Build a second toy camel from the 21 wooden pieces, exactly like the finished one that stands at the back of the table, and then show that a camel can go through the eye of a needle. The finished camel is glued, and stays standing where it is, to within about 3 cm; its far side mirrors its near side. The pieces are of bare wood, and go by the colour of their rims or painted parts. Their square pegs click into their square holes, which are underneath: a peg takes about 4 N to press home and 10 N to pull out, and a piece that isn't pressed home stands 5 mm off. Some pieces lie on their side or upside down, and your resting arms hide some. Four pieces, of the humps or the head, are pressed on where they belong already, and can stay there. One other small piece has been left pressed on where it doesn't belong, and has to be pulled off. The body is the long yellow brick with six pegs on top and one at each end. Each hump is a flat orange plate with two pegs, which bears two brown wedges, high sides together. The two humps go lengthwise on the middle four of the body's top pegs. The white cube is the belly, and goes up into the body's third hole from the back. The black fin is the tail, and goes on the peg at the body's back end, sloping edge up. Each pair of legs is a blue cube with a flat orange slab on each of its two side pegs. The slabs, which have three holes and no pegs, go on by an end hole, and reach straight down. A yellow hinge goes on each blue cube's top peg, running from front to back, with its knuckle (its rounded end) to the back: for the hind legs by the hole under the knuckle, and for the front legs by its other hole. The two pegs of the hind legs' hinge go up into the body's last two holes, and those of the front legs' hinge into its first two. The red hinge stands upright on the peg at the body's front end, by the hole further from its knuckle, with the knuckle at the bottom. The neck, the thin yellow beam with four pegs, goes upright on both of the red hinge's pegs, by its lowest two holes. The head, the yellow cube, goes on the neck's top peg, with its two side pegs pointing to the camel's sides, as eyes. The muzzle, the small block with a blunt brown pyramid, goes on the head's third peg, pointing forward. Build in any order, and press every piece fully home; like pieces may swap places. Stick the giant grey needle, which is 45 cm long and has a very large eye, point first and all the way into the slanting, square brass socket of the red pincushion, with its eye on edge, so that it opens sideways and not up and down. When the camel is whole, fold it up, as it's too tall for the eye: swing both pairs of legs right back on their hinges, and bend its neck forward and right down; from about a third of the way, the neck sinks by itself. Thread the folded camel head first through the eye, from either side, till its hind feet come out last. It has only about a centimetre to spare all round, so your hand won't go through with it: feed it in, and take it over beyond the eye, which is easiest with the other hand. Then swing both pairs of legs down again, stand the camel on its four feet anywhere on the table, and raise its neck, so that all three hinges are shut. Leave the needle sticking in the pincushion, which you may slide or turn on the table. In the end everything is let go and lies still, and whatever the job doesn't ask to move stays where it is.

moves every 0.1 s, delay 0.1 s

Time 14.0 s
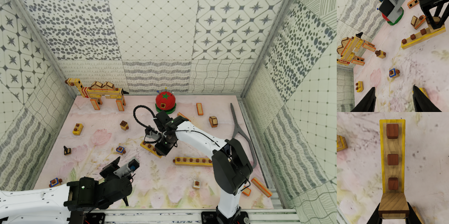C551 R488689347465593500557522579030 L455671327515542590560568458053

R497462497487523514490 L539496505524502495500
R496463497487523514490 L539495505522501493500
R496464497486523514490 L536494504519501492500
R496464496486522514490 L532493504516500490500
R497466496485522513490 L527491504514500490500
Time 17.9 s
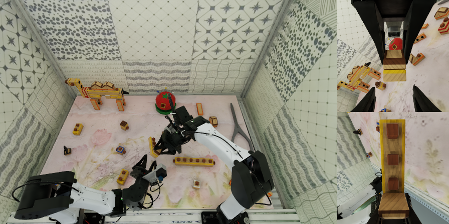C551 R485670338424563485565573479030 L479674333523507597565573479052

R499497502
R499498502
R499498502
R500498502
R500498502
R500498501
R499498501
R499498501
R499498501 L502501508
R499498501 L503501514
R499498501 L505501516499500500500
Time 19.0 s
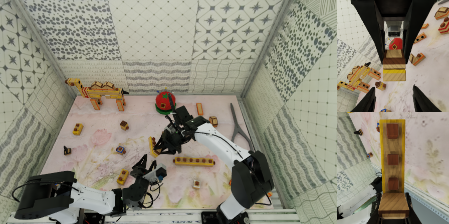C551 R485670338424563485565573479030 L478674335522507597565573480052

R499498501 L508501514
R499498501 L511498511
L510500510
L509500509
L509500509
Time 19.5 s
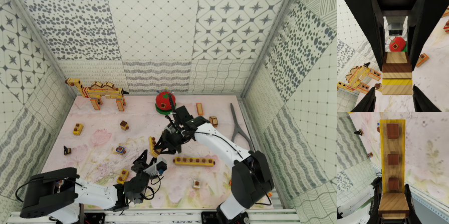C551 R485670339424563485565573479030 L479675340522508597565573479052

L509499509
L509498509
L508498506
L507497503
L507497501
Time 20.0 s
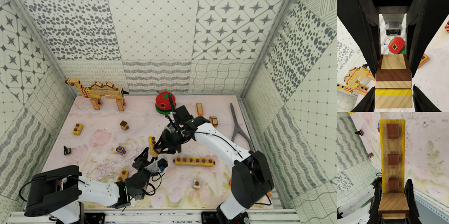C551 R485669339424563485565573479030 L480675342522509597564574479052

L506497501
L506497501
L506497501
L506497501
L506497501
L506497501
L505498501
L503500500
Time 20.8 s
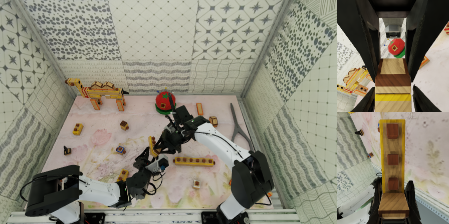C551 R485669339424563485565573479030 L481674343522508597565573479052

hold
hold
hold
hold
L500499500499500499460
L500498500499500499460
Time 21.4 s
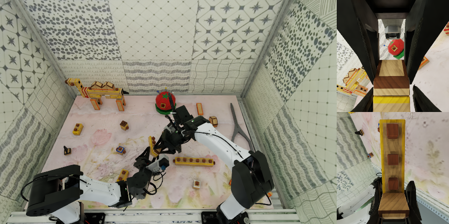C551 R485669339424563485565573479030 L481675343522508597565573479033

L501498499499500499467
L501499499499501499470
L501499499499501499470
L500499500499501499470
R502499503502501500490 L495504500499499502490
R504499506503502499490 L491508500499497504490
R505499507503503498490 L488511500498496506490
R505499507503503498490 L489511500498496506490
R506499509504503498490 L486513500498495507490
R507498511505504498490 L484515500498494509490
R508498512505504498490 L481517500497493510490
R509497513506505498490 L479519501497492511490
R510497515506505497490 L477521501497492512490
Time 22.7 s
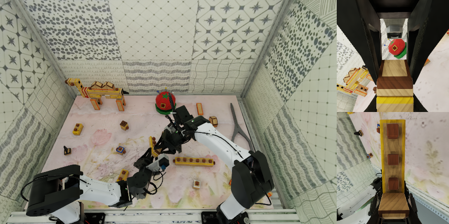C551 R486670339424564486565573479030 L481675343522509597565573479031

R510496516507505497490 L475522501497491513490
R510496516507505497490 L475522501497491513490
R510496515507505497490 L475522501497491513490
R510496516507505497490 L475522501497491513490
R510496516507505497490 L476522501497491513490
R510496515507505497490 L475522501497491513490
R510496515507505497490 L476522500497491513490
R510497515506505497490 L476522501497491513490
R510496516507505497490 L476522501497491513490
R511495518508506497490 L473525501497490514490
R512494520509507497490 L470527501496489516490
R512494522510507497490 L469530501496489517490
R513493524510508497490 L467531501496488518490
R514492526511508497490 L464533501496487518490
R514491528512508497490 L462535501496486519490
R514490528512509498490 L462535501496486520490
R514490528512508498490 L462535501496486520490
R514490528512508498490 L462535501496486519490
R514490527512508498490 L463535501496487519490
R514490527512508498490 L463535501496487519490
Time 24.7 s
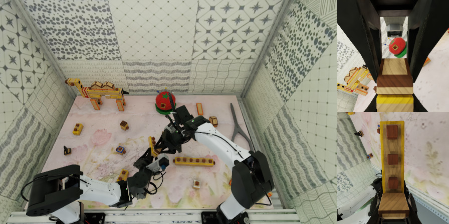C551 R487668343424564492564574480030 L477679343515511598560578481031

R508496515507505497490 L476521500497492512490
R505506507503503495490 L486507500499495505490
R505511504500502495490 L489504500499496503490
R505511504500502495490 L490503500500496502490
R505511504500502495490 L490502500500496501490
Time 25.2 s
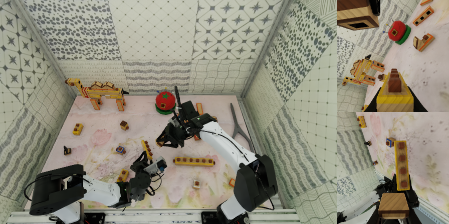C551 R488664346422563498562576483030 L474684343510515598553583482031

R504511503500502495490 L491501500500496500490
R504511503500502495490 L491501500500497500490
R505511503500502495490 L491501500500497500490
R505511503500502495490 L492501500
R505511503500502495490 L492501500
R504511503500502495490 L492501500
R504511503500502495490 L492501500
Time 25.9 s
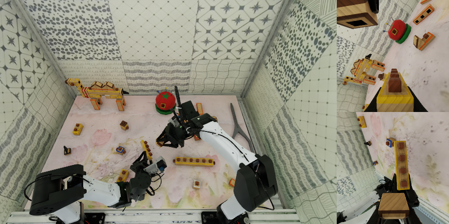C551 R488665346423563498563576483030 L473684343509515598552583482031

R504510502500502495490 L492501500
R504510502499501496490 L492501500
R504509502499501496490 L493501500
R504509501499501496490 L495500500
R503509501499501496490 L497499500
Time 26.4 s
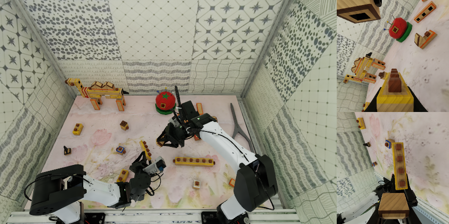C551 R489665346423564499563576483030 L472684343508515599553583483031

R503509501499501496490 L497499500
R503509501499501496490 L497499500
R503509501499501496490 L497499500
R503509501499501496490 L497499500
R503508501499501497490 L497499500
R503507501 L498498500
R502506500 L499498500
